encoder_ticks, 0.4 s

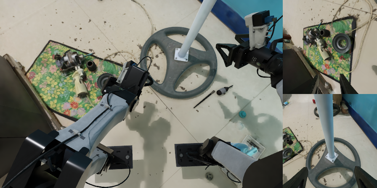R joints -31 77 51 -22 -49 -34, 351 -246 372, 77 42 -49, 43 -90 -8, 80. L joints -29 80 32 -23 -39 5, 268 155 226, 52 42 -74, -28 -74 -61, 37. Camera 52 53 846, 27 -2 -96, -4 -100 1
1697,2927,2634,1800,1495,1662,80,1712,2954,2408,1786,1609,2107,37

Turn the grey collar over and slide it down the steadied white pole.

1674,3024,2583,1977,1348,1635,80,1629,3167,2369,1951,1481,2064,36
